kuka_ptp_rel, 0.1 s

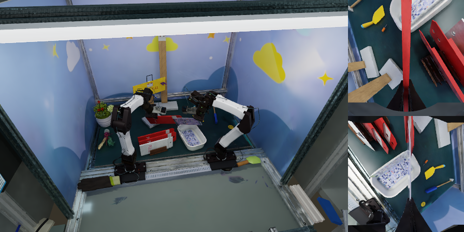R joints 49 64 72 -77 14 -24, 174 -159 232, 43 10 -90, 86 -37 36, 1. L joints -26 89 77 -57 18 83, 294 102 180, 20 -43 -88, -89 30 -35, 9. Camera -795 143 1051, 77 -12 -62, -15 -99 0

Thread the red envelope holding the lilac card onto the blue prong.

R: PTP_REL {A1 0.38, A2 1.28, A3 0.63, A4 0.87, A5 0.18, A6 0.15}
R: GRIP(0.0)
L: PTP_REL {A1 0.05, A2 0.08, A3 0.11, A4 -0.14, A5 -0.06, A6 0.07}
L: GRIP(0.0)
